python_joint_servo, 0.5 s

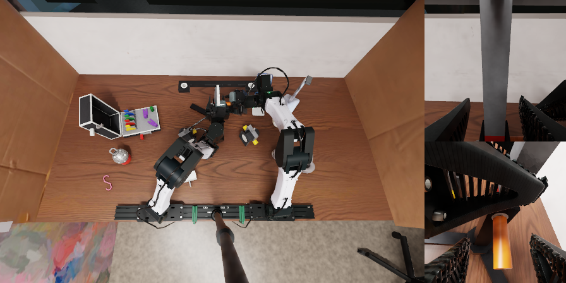R joints 7 126 100 -35 -59 -80, 481 -50 151, 15 88 -46, 94 2 33, 60. L joints -40 123 59 74 -39 6, 478 2 202, 99 1 15, 1 -100 -1, 50. Camera 26 39 902, 33 -2 -94, 0 -100 2
right.servo_j([0.121, 2.199, 1.737, -0.615, -1.029, -1.395])
right.gripper.move(0.060)
left.servo_j([-0.697, 2.152, 1.036, 1.298, -0.685, 0.111])
left.gripper.move(0.050)

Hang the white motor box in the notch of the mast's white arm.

right.servo_j([0.002, 2.136, 1.669, -0.719, -1.149, -1.524])
right.gripper.move(0.073)
left.servo_j([-0.770, 2.057, 0.830, 1.466, -0.693, 0.161])
